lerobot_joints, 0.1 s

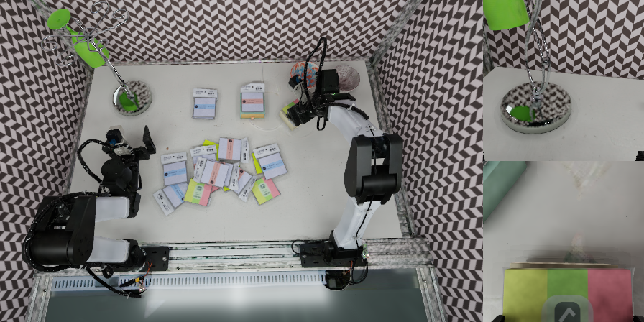R joints 3 117 84 -28 -16 -27, 487 -232 59, 43 29 -85, 56 -83 0, 76. L joints -2 90 14 72 -7 -2, 377 316 135, 99 10 -9, 10 -99 4, 95. Camera 3 -25 891, 34 0 -94, -2 -100 0
{"right_j1.pos": 3.0, "right_j2.pos": 117.2, "right_j3.pos": 84.1, "right_j4.pos": -28.4, "right_j5.pos": -15.6, "right_j6.pos": -27.1, "right_grip.pos": 80, "left_j1.pos": -1.6, "left_j2.pos": 90.3, "left_j3.pos": 13.6, "left_j4.pos": 72.4, "left_j5.pos": -7.3, "left_j6.pos": -2.1, "left_grip.pos": 100}

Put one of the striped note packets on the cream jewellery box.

{"right_j1.pos": 3.4, "right_j2.pos": 117.7, "right_j3.pos": 82.6, "right_j4.pos": -26.1, "right_j5.pos": -15.1, "right_j6.pos": -26.4, "right_grip.pos": 69, "left_j1.pos": -1.6, "left_j2.pos": 90.3, "left_j3.pos": 13.6, "left_j4.pos": 72.4, "left_j5.pos": -7.3, "left_j6.pos": -2.1, "left_grip.pos": 100}
